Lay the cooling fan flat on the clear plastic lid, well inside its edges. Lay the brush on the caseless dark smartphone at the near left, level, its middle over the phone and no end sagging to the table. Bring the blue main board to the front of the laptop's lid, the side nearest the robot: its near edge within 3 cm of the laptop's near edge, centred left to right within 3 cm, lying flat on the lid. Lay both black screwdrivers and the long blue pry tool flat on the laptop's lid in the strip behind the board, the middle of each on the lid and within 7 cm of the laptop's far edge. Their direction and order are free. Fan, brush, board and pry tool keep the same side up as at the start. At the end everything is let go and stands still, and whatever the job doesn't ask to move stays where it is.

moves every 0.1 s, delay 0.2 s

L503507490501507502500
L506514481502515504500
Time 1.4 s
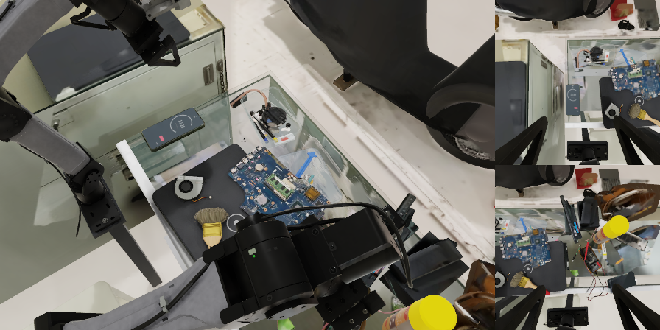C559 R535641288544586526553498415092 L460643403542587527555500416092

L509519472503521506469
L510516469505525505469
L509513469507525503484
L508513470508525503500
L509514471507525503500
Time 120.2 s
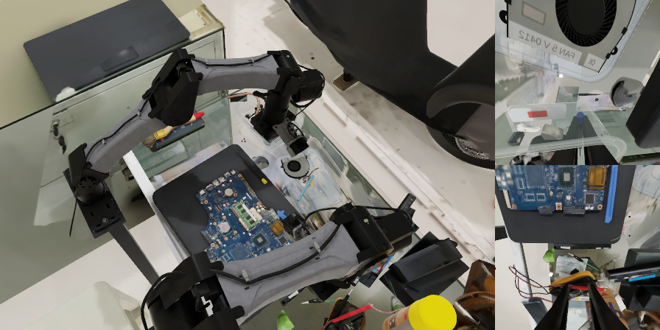C559 R535689299493599507579502561028 L514718396491599492425488435008

L507439504505500486493
L508438504505500485493
L506441503505500486493
L504451503504500489493
L503460502503500491493
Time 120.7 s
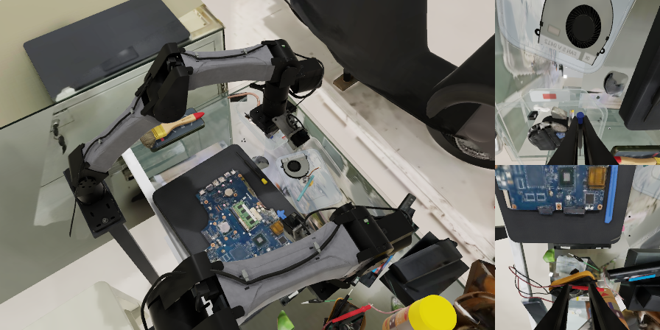C559 R535689299493599507579502561028 L515709397497600495424495435007

L502467502503500492493
L502468502503500492493
L502468502503500493493
L503466502503500492493
L504467502503500492493
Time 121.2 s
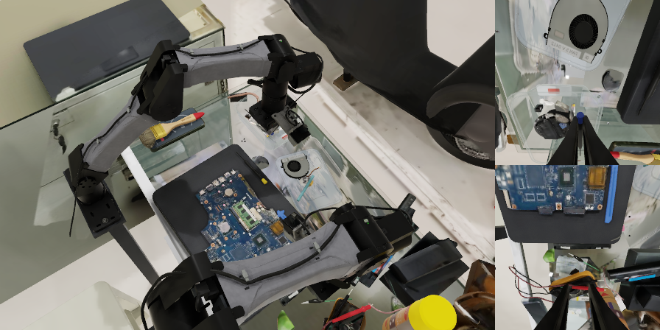C559 R535689299493599507579502561028 L515706397499600496424497435007

L503473502502500493493
L502483501501500496493
L501495501
hold
L501502499
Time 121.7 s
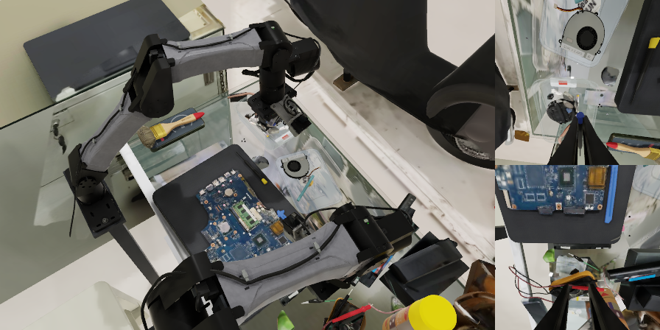C559 R535689299493599507579502561028 L516697397507600498425504434007

L501502499
L500503499
L499505499
L499506499
L499506499
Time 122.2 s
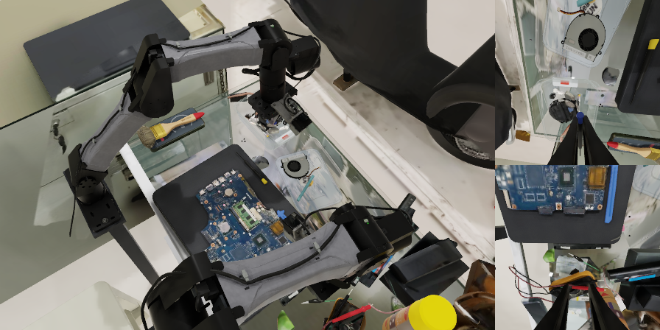C559 R535689299493599507579502561028 L517696397508600498425505434007

L499506500
L500505500
L500505500
L500505500
L500505500
L500503500
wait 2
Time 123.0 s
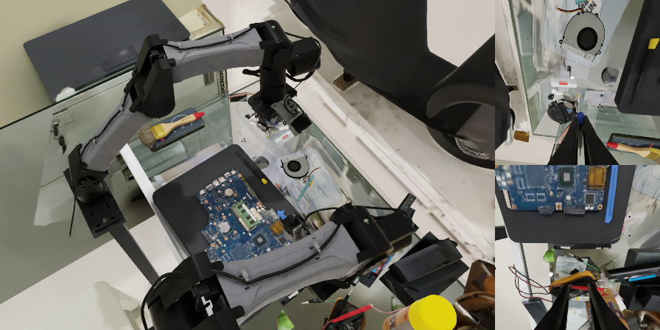C559 R535689299493599507579502561028 L517697397506600498425503434007

hold
L500492494501501498493
L499484487501501497493
L498483476501501498493
L497481467501501499493
L498478459502501497493
L497476456503501495493
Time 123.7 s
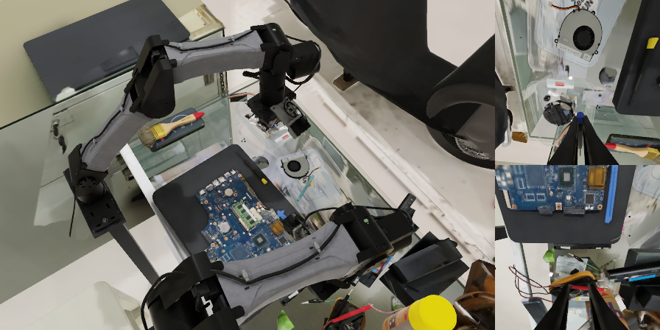C559 R535689299493599507579502561028 L516699395504600497424501435007

L496478459504500494493
L501480464505499491493
L505483465505499489493
L506487465505499489493
L507488464505499488493
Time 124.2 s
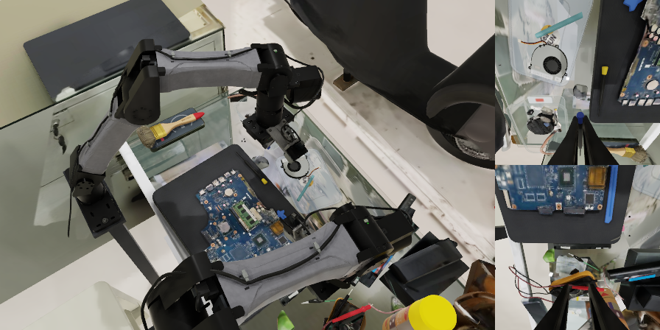C559 R535689299493599507579502561028 L512697378501600496422498438007

L508489463505499487493
L508489463504499487493
L508489464504499487493
L509496471504498490493
L508503477504498494493
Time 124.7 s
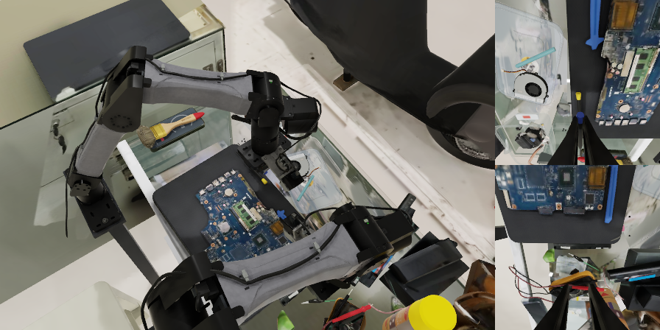C559 R535689299493599507579502561028 L510699362503600496420500440007

L509510488504497496493
L508516496504497499493
L506520501504498500493
L505523502504499501493
L506519502504499500493
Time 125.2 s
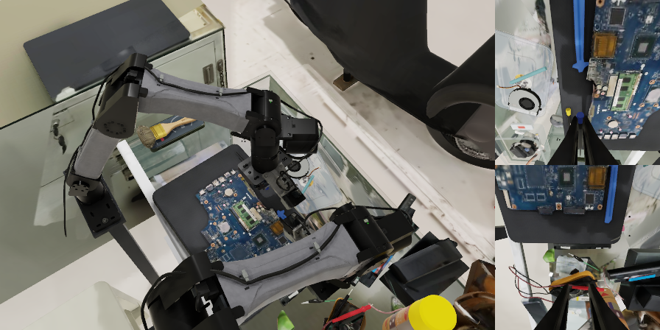C559 R535689299493599507579502561028 L511702354504600496421501439007

L505517502504499500493
L505515502504499500493
L506514502504500499493
L506512502504500498493
L507510502504500498493
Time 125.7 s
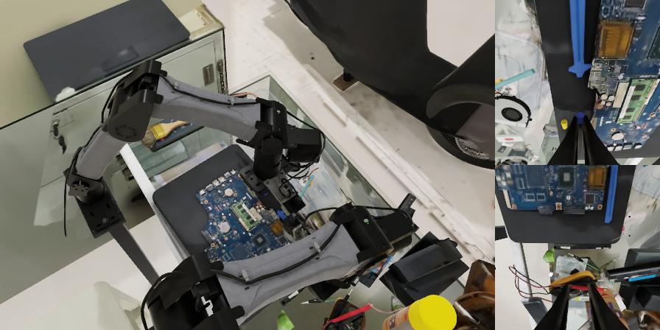C559 R535689299493599507579502561028 L510708354498600496421496439007

L507511502504500498493
L506509502504500498493
L507506502504500497493
L507503502504500497493
L507503502504500497493
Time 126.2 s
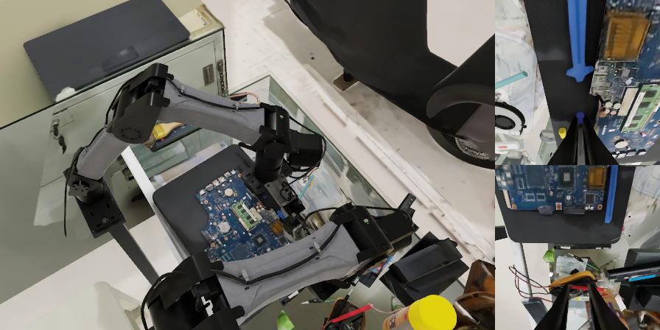C559 R535689299493599507579502561028 L510711354496600496421495439007

L507503502504500497493
L507503501504500497493
L506503501504500497493
L505503501503500497493
L505503501502500497493
L505503501
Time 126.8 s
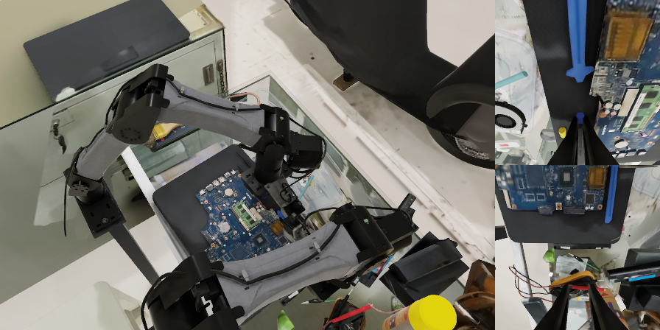C559 R535689299493599507579502561028 L510711354496600498421496439007

L505503501
L505503501501500497514
L505503501501500497510
L505503501501500498507
L500503500
